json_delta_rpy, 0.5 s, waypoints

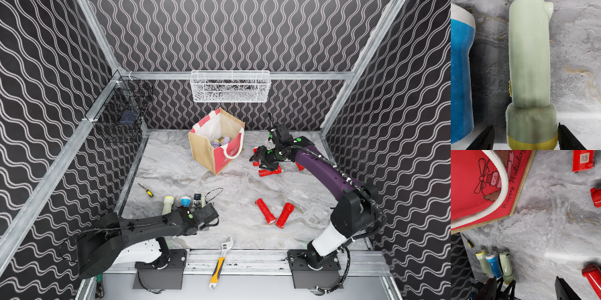R 350 -88 208, 27 50 -82, -22 -80 -56, 56. L 152 172 34, 40 2 -92, 0 -100 -3, 61. Camera -130 48 891, 63 0 -78, 1 -100 0

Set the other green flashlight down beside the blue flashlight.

{"right": {"position": {"x": -0.1, "y": 0.1, "z": 0.1}}, "left": {"position": {"x": -18.3, "y": -5.5, "z": 89.2}, "rotation": {"roll": -0.6, "pitch": -0.5, "yaw": 0.3}, "grip": 0.67}}
